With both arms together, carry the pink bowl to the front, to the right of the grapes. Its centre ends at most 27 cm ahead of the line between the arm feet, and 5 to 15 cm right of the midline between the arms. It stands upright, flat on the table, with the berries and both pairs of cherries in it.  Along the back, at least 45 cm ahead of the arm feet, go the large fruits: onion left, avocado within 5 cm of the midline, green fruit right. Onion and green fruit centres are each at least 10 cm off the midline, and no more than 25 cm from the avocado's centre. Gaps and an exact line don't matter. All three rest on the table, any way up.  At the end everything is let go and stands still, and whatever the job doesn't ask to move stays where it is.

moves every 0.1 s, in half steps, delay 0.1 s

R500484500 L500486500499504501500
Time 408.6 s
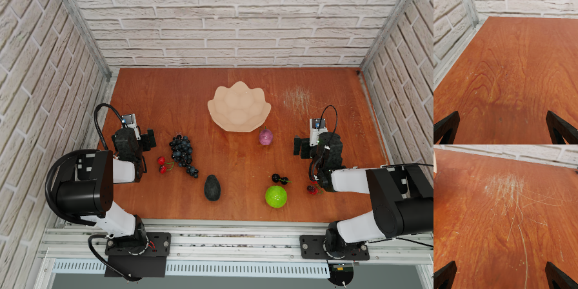C559 R583699376502546589599488504092 L419696385479544587598506520092

R500470500497498500500 L501472499494508503500
R494444494494494500500 L509460492487522507500
R490420493494492500500 L514448489486534511500
R482432473490488498500 L521460485480542514500
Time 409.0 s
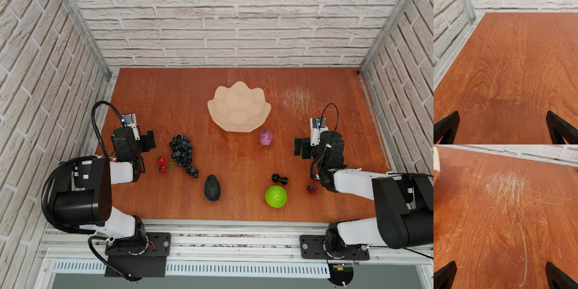C559 R583696374501548588599488505092 L420694384482548586598508516092

R474464450480486497500 L531482475473548515500
R467502429472486497500 L536502468466552517500
R460512425469484497500 L536504465466554517500
R460506425472484497500 L536500468469554517500
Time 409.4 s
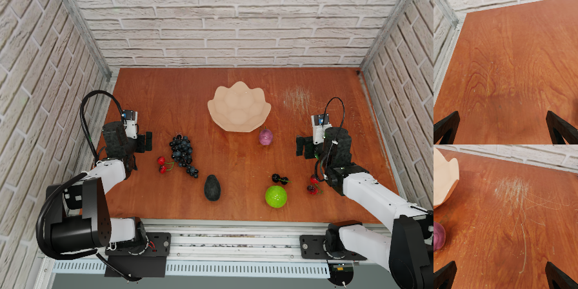C559 R579688368496553585598488512092 L423690381496557582599515494092

R464502426475484497500 L537498467470554515500
R466498427476486498500 L536498465472554514500
R466496427476486498500 L534498464472554514500
R466498427476488498500 L533498462473554512500
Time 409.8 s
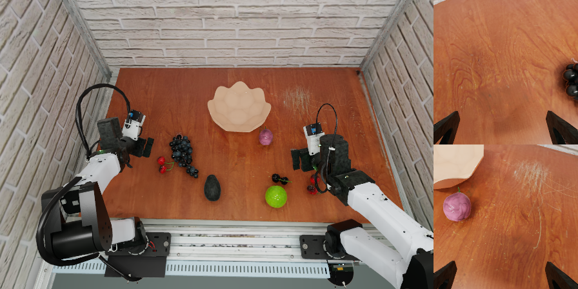C559 R573689356488563577596488524092 L427691377509570571593520469092

R467496426475488497500 L533498462473554512500
R473498426475490497500 L532504461470554512500
R475496426475492497500 L532508458467554512500
R477496425476492495500 L532510455467554512500
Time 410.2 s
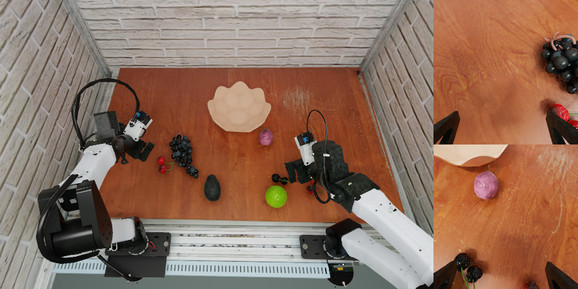C559 R566689345481571568593491536092 L430691373519579558581521445092

R477496425476492495500 L533510454469554511500
R478496426479494496500 L535510452467554510500
R480496428479496496500 L536508451467554510500
R480498428479496496500 L539506448467554510500
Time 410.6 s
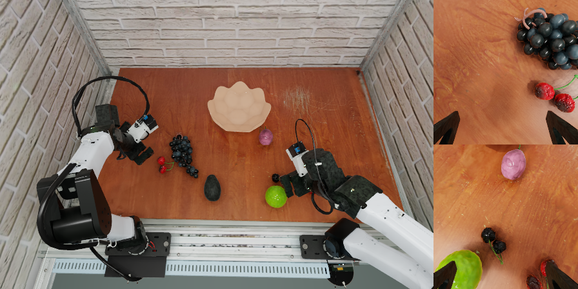C559 R559689333476579557589494546092 L433693369523588541565517426092

R484500435482498496500 L536506448467550510500
R495498455487504496500 L526504455473538507500
R499500465490506498500 L520504458476532507500
R499500470493506499500 L516504459477530508500
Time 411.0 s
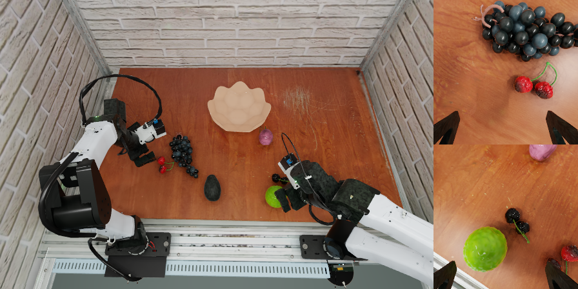C559 R555690323474584547585497552092 L438694365526593525546510412092

R495498472494504500500 L516502462479528507500
R496498476496504499500 L515502466480524505500
R500496486499506499500 L510500470483518503500
R503500492499506499500 L512498472486514503500
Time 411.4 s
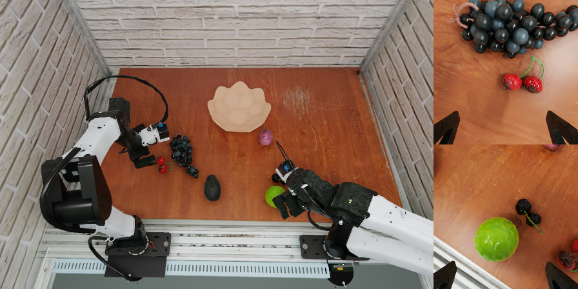C559 R553691318473586543584500554092 L440694362525596516535506407092

R503502494500506497500 L512498472486514503500
R504506493 L514498472486514503500
R503512492499504496500 L513498473487512501500
R506514492499504496500 L513500473487512501500
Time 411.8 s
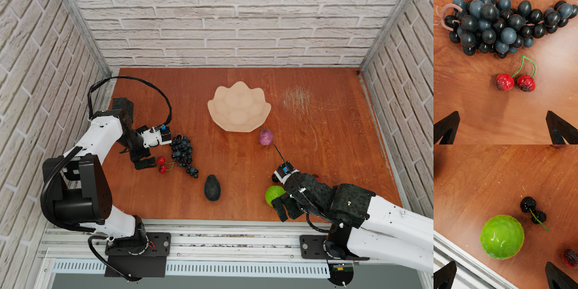C559 R552691316472586543584501554092 L441695360524596512530504405092

R509514494499504496500 L510498476487508501500
R509510497 L507498479489506500500
R507506501 L504498482489506500500
R507504501 L503498483490504498500
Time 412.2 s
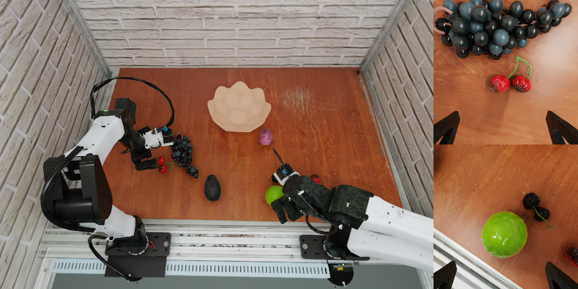C559 R552693315472587541584501554092 L442695359523597509527503404092

R507504501 L504496484492504500500
R507504501 L504496484492504500500
R507504501 L503496486493504499500
R504502501 L503498489494502500500
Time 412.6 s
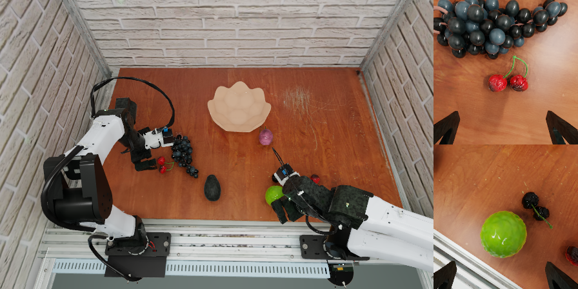C559 R552693315473587542585501553092 L443695358523597507526501404092

L503500492
L503500497
hold
hold
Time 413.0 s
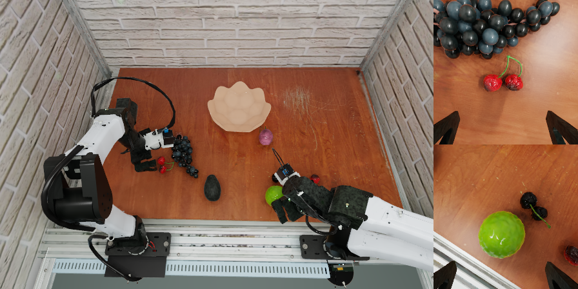C559 R552693316474587543585500552092 L443695357523597505525499403092

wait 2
R497516503 L503516503
R494530508 L506532503
R487552518 L513556504501496499500
R477560528 L516578502
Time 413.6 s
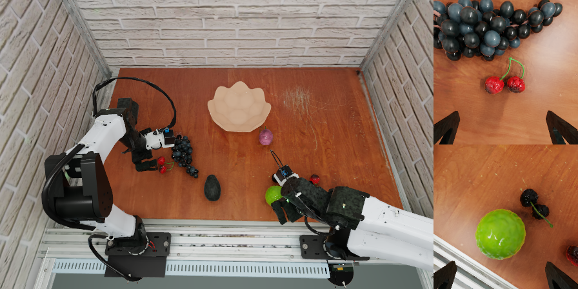C559 R553697315476588542585499552092 L444696357524597505525499403092

R471554534 L517578503
R464542535504496510500 L515570510503494500500
R461524532506496511500 L511552514506494500500
R463514528505496514500 L507540513506496500500
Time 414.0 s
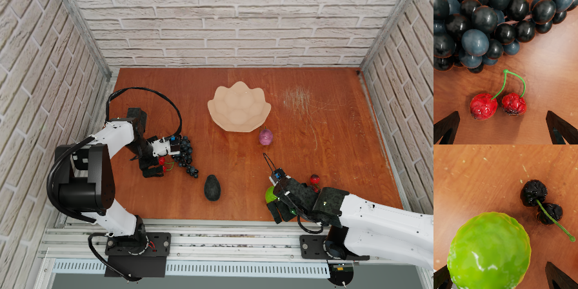C559 R552708319481589540586495551092 L446708357524597503525497403092

R469502519504496513495 L503526509504496499495
R479498512503496511495 L500518503503496500495
R484494507503496509494 L500512497501496499494
R490496504500496506494 L500512494500496500494
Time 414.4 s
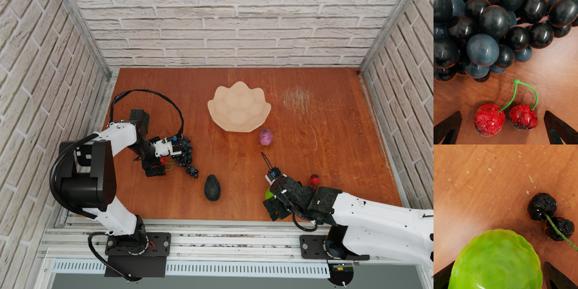C559 R549710321478588542586497552087 L447710359524597506525499403087

R491498503500498506494 L500510492499498499494
R493498501499498504494 L500510492499498499494
R494498503499498504494 L500508492497498500494
R496498501500498503494 L501504496500498500494
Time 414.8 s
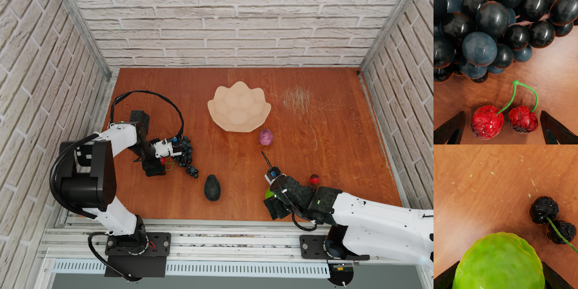C559 R549709321476587542585498552079 L447711358524597505526499403078

R497498500501498501494 L500502500500498500494
R499500499500500500494 L500500500500500500494
R499500499500500500494 L500498500500500500494
R500500500500500500494 L500498500500500500494
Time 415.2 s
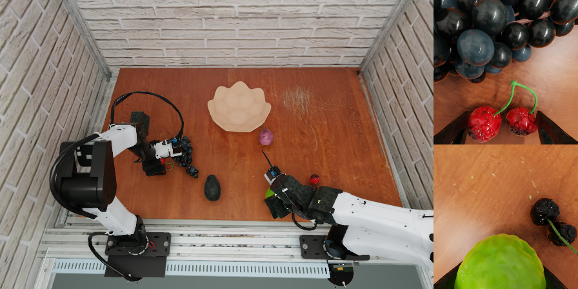C559 R548709322475587542585499553071 L447712358524597505527499404069

R500500500500500500495 L500498500500500500494
R500500500500500500495 L500500500500500500494
R500500500500500500507 L500498500500500500495
L500498500500500500495
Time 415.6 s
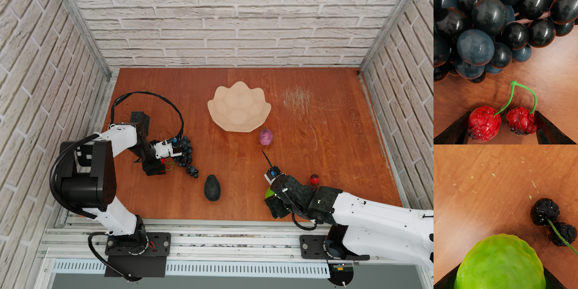C559 R548709322475587542585499553070 L447712358524597505527499404065

R500490500 L500488500500500500507
R500478500 L500478500
R500458500 L500456500
R499436501 L500436503
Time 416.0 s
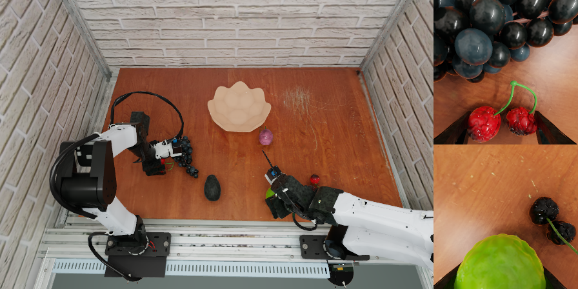C559 R549709321476587542585499553070 L447712357524597504527498404065

R496426504 L501424507
R499430501 L500424503
R506458497 L501448496
R509480494497500494500 L500470492
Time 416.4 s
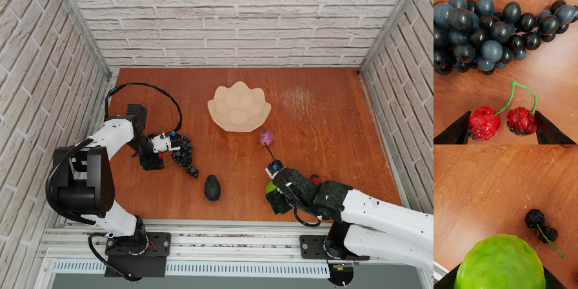C559 R547699322473586543585500553070 L447702359524597506527499404065

R509490494 L500482494
R504490499 L501484499
R500488500 L500484503
R497486503 L500484506
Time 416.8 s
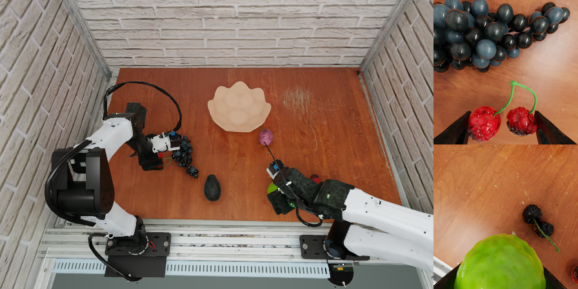C559 R549699321476588542585499553070 L447701357524597504527497404065

R497486503 L500486506
R496488504 L500488506
R497494503 L500494503
hold
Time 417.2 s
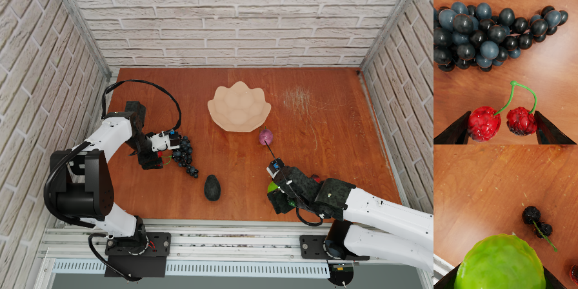C559 R548697322475587542585499553070 L447699358524597505527498404065

hold
hold
R503492517 L510494507
R504482535501498501500 L518488513500498500500
R506472558503496503500 L534476523500492500500
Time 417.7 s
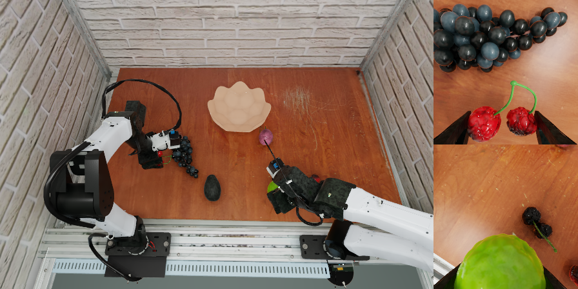C559 R548696323475587542585499553070 L448699358524597505527499404065

R506466569501490504500 L541472527500488500500
R502464574503484506500 L545472529497484500500
R495460575504480507500 L545478529494480500500
R492462575506478509500 L542482529492478500500
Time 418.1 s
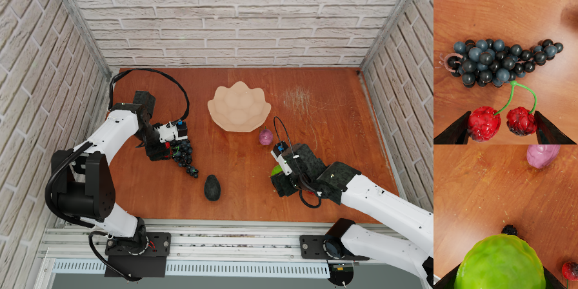C559 R552691334476587543586499551070 L455691364525596510529502404065

R492462578506476509500 L542484529490476501500
R493466579507476510500 L542484532491476503500
R495468581507478510500 L542484532493476501500
R493472582508478511500 L543488533494474503500
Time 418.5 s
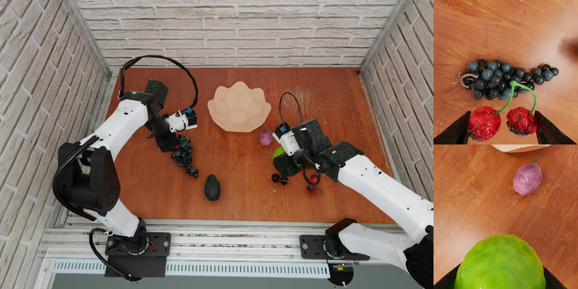C559 R554686347472586543583499555070 L463686368525596511537501407065

R493474585508478511500 L543490533494474503500
R496478588508478511500 L546494536494474503500
R496482588511478511500 L546496539494474503500
R498486589511478511500 L548500540494474503500
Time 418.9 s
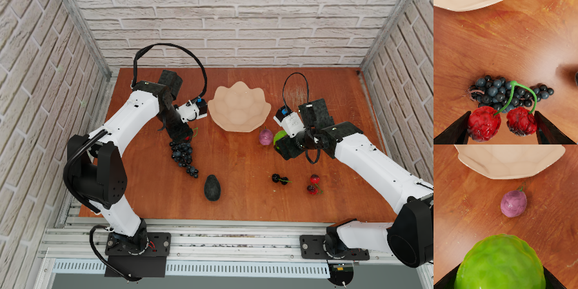C559 R555683361468584543580500560070 L472681374524596513546500411065

R496490588510478513500 L549502542494474503500
R497492592510478513500 L549508542494474503500
R497492592510480513500 L550510543496474501500
R498492589510480513500 L549516544497472503500
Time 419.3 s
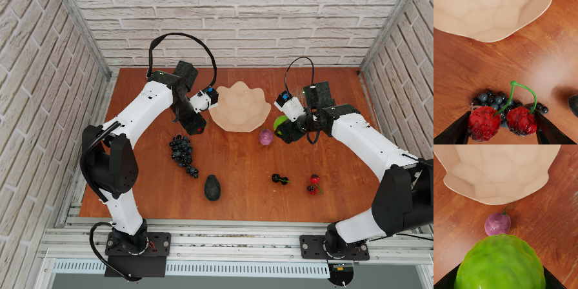C559 R556682375462582542575501566070 L481679380523596514554500416065

R499494588510480513500 L550518543497474503500
R502494588510480513500 L550522546497474503500
R503496586510482513500 L550524546497474503500
R503498583508482514500 L550530546497474503500
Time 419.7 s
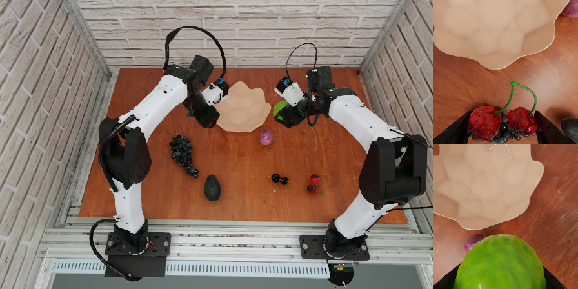C559 R558682391457579543571500571070 L490678386522596516563499422065

R505500579507482513500 L549534544497474503500
R505502579504482513500 L548542543499476504500
R508504576503482511500 L548548543499476504500
R508508574501482513500 L543558542499476504500
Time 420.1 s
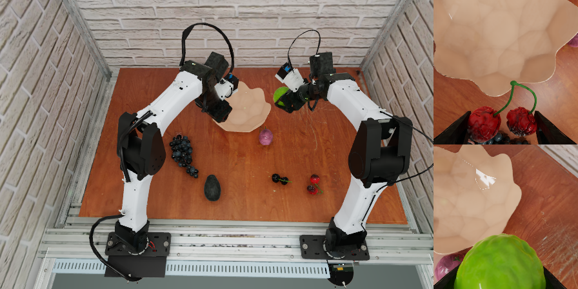C559 R559681407452576545566498575070 L499681392520596518570499429065

R508512571500482511500 L539564540499476504500
R508520568498482513500 L533572537500478503500
R508526565498482513500 L533574537501478501500
R508544557496484513500 L532576539503480500500
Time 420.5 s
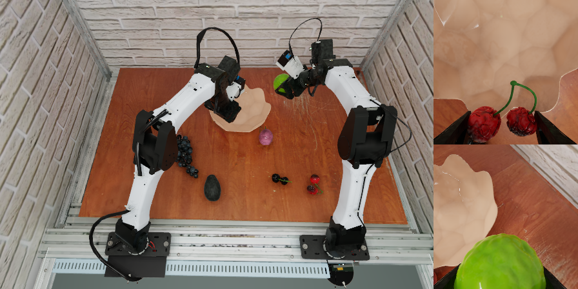C559 R561681422448573545562496579070 L505688396517597518577498436065

R508560548496484513500 L533576540506480500500
R504580524496484513500 L526574536506486500500
R503592506496484513500 L519572531506490500500
R500596494497486514500 L512562527506494500500
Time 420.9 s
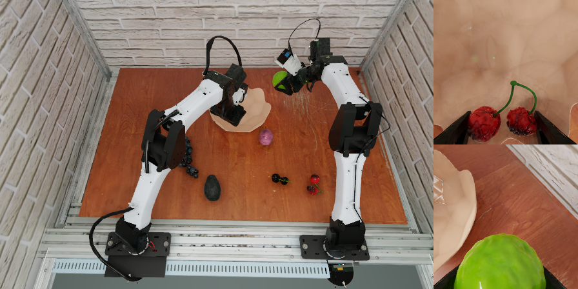C559 R562689431444571542557497582070 L509698398516597518581498442065

R500598497501486513500 L507560521506496500500
R500592497501490513500 L501554516
R501582499501492510500 L500548511
R501560499501494510500 L500538511503498503516
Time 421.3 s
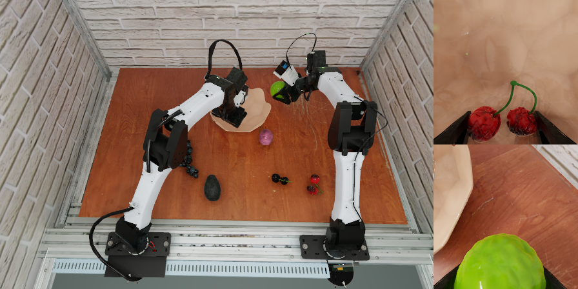C559 R562702431441571539554499584070 L511701400517596520582498443065

R501546499501496510500 L498536510501498504516
R501534496501496510500 L497538508501498504510
R501530493498496510500 L497536508
R503526492496496510522 L496522504
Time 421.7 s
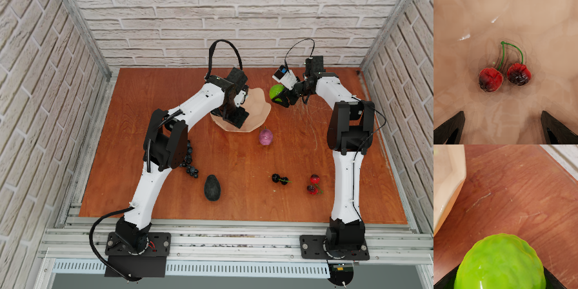C559 R562706432441570540553497585070 L511702401517596522582498443081

R502524490496496510522 L496502501
R503524489494496508513 L500466492
R504524490494498508500 L503440486
R507512487494498508500 L512424472501498499500
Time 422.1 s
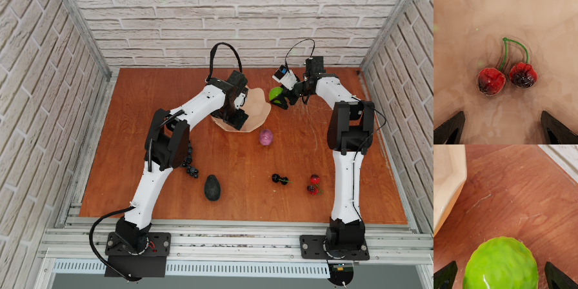C559 R561706432439569540553497585091 L510705400515597520582499443081

R510494485494498506500 L520410461504496499500
R513460482496500504500 L525410448506494497500
R516434479496502501500 L529400444509492494500
R522414468494510497500 L530404440510492493500
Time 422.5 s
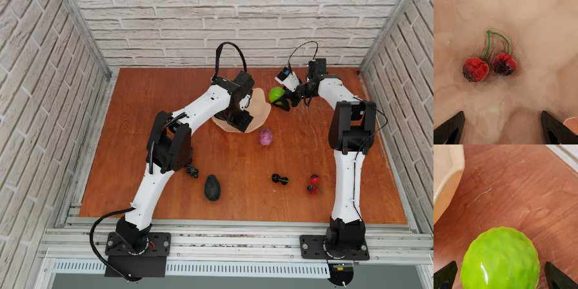C559 R563708430438568538553501585091 L514699394513597520583500444081

R525392459496518496500 L525418437509490494500
R532390444496526493500 L523434435507488496500
R536406434496532490500 L525440437507488496500
R542434428493536490500 L526444438509486494500
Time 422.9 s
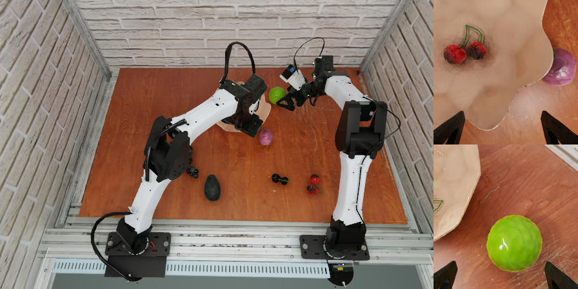C559 R566699423440571538558505581091 L521692384514596523584500446081

R547454431492540489500 L528444440510486493500
R550460434493542487495 L528448440510486493500
R552458438495542486495 L530448442511486492500
R552452438495544486494 L532454444511486492500
